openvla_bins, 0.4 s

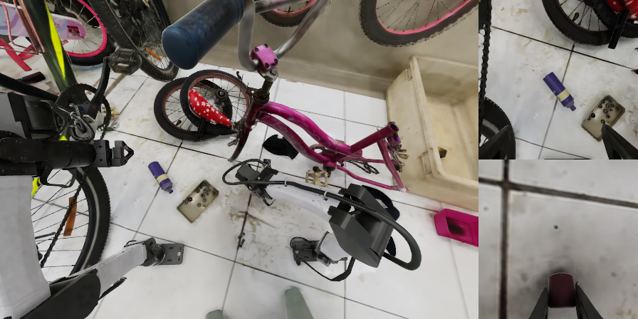R 116 123 715, 23 15 96, 97 7 -25, 25. L -359 -18 466, 0 -7 100, 100 -3 0, 92. Camera 725, 1 -43 -90

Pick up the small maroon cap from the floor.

126 128 126 94 106 129 0 128 128 128 128 128 128 255
